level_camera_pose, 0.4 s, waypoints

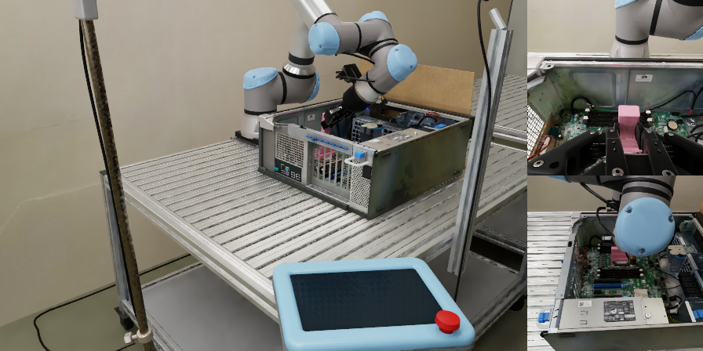R 192 380 1309, -47 68 57, 77 0 64, 23. Camera 525, 0 39 92, 100 0 0
R548595577453568557577500564023

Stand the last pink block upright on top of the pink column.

R548596577453568557577500563049
